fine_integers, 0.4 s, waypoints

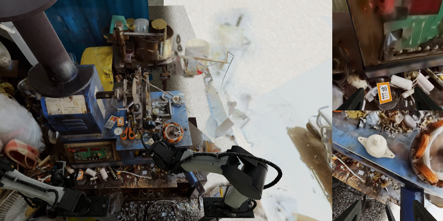R 227 -29 44, 56 17 -81, 49 -86 16, 67. L 186 462 -122, 83 -16 -53, -13 -99 11, 66. Camera -142 -29 933, 57 -1 -82, 0 -100 2
22675,-2903,4438,-28594,-8405,-9628,6706,18634,46171,-12215,26217,-893,14265,6589

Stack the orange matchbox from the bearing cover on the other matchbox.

26566,-17853,4567,-26106,-11670,-8663,6747,17458,46395,-19611,26043,-1195,16563,6050
